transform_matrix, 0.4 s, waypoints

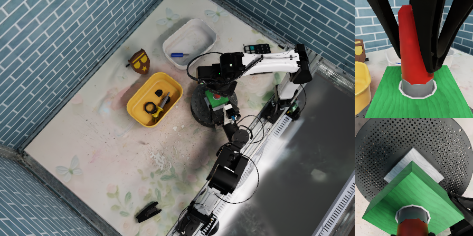R 221 -109 191, 1 2 -100, -96 -27 -2, 26. L 195 -93 137, 87 -49 1, -49 -87 1, 72. Camera 72 344 1417, 17 -21 -96, -79 -62 0
right matrix: 0.271 -0.963 0.012 0.221 -0.963 -0.270 0.024 -0.109 -0.020 -0.018 -1.000 0.191; gripper: 0.026
left matrix: -0.003 -0.493 0.870 0.195 0.014 -0.870 -0.493 -0.093 1.000 0.010 0.010 0.137; gripper: 0.072

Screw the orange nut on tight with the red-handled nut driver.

right matrix: 0.275 -0.961 0.012 0.222 -0.961 -0.275 0.024 -0.109 -0.020 -0.018 -1.000 0.191; gripper: 0.048
left matrix: -0.003 -0.493 0.870 0.195 0.015 -0.870 -0.493 -0.093 1.000 0.011 0.010 0.137; gripper: 0.031
